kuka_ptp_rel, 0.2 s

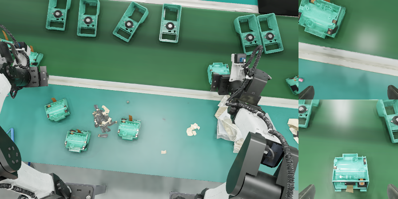R joints -15 103 52 13 -18 -13, 461 -302 90, 80 11 -59, 12 -99 -1, 93. L joints 25 103 70 -33 6 15, 386 396 85, 42 9 -90, 17 -99 -2, 93. Camera 66 -42 865, 33 2 -94, 9 -100 1

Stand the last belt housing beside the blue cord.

R: GRIP(94.0)
L: PTP_REL {A1 1.68, A2 6.87, A3 9.24, A4 -3.63, A5 1.78, A6 5.60}
L: GRIP(93.9)
